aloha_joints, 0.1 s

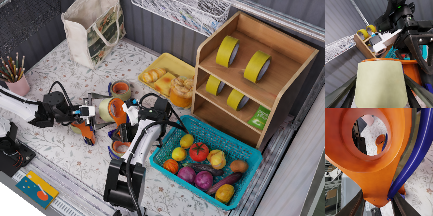R joints 16 84 68 -68 -50 -34, 216 -104 185, -15 76 -63, 75 -32 -57, 46. L joints -53 81 30 52 -1 33, 256 -33 229, 61 -79 3, -64 -52 -56, 86. Camera -249 -593 1248, 49 33 -81, 55 -83 -1
[-0.933, 1.408, 0.531, 0.908, -0.012, 0.583, 0.96, 0.284, 1.457, 1.195, -1.193, -0.876, -0.586, 0.52]

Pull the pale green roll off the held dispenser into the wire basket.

[-0.933, 1.408, 0.531, 0.908, -0.012, 0.583, 0.89, 0.284, 1.457, 1.195, -1.193, -0.876, -0.586, 0.02]
